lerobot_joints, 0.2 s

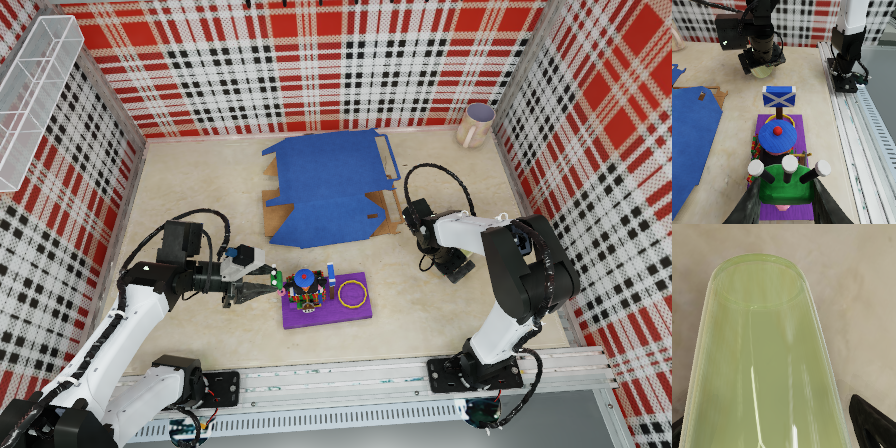R joints 16 99 48 -38 33 77, 279 -319 21, 16 -52 -84, -88 -46 11, 94. L joints -11 59 38 -39 63 56, 175 117 193, 5 -92 -39, -100 -6 1, 37. Camera -111 3 874, 51 -3 -86, -6 -100 0
{"right_j1.pos": 16.3, "right_j2.pos": 99.5, "right_j3.pos": 47.7, "right_j4.pos": -37.6, "right_j5.pos": 32.5, "right_j6.pos": 77.0, "right_grip.pos": 99, "left_j1.pos": -11.1, "left_j2.pos": 58.8, "left_j3.pos": 37.7, "left_j4.pos": -38.8, "left_j5.pos": 63.2, "left_j6.pos": 55.6, "left_grip.pos": 39}

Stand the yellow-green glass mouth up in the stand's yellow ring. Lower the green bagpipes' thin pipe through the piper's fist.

{"right_j1.pos": 20.6, "right_j2.pos": 100.7, "right_j3.pos": 47.0, "right_j4.pos": -33.2, "right_j5.pos": 44.8, "right_j6.pos": 85.3, "right_grip.pos": 100, "left_j1.pos": -11.0, "left_j2.pos": 58.6, "left_j3.pos": 37.4, "left_j4.pos": -37.8, "left_j5.pos": 62.4, "left_j6.pos": 54.8, "left_grip.pos": 28}
